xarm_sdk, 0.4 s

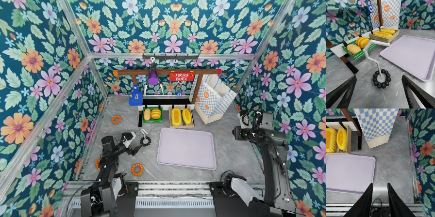R 232 -334 256, 56 1 -83, 0 -100 -1, 33. L 247 224 129, 64 -72 -27, -77 -63 -13, 92. Camera -127 72 901, 63 -1 -78, 0 -100 1
right.set_servo_cartesian([231.8, -333.8, 256.2, -179.7, -34.3, 0.0])
right.set_gripper_position(304)
left.set_servo_cartesian([247.3, 223.8, 129.1, -154.2, -72.8, -75.4])
left.set_gripper_position(842)

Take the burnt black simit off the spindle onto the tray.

right.set_gripper_position(298)
left.set_servo_cartesian([243.7, 234.7, 92.8, -161.2, -74.3, -71.7])
left.set_gripper_position(850)
